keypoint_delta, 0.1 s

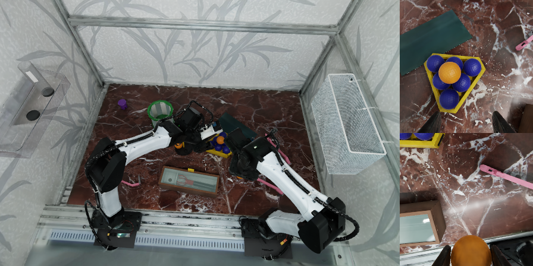R 161 813 305, 1 100 10, 95 2 -31, 38. L 44 842 459, 64 75 18, 27 0 -96, 54. Camera 972, 0 86 51, 100 0 0

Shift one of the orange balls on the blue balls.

R498508502511502492501498495 L515507520483513499488512491
